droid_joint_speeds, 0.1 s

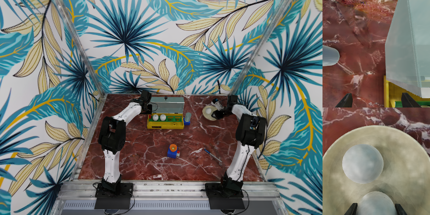R joints -14 124 93 -35 -20 -40, 501 -372 38, 42 25 -87, 49 -87 -1, 44. L joints -19 117 94 -37 -9 -16, 491 164 98, 50 0 -86, -1 -100 0, 58. Camera -106 55 889, 62 -1 -78, 0 -100 1

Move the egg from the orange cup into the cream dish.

[0.01, 0.00, 0.00, 0.00, 0.01, 0.00, 0.37, -0.04, -0.13, -0.17, 0.06, -0.02, -0.03, 0.37]
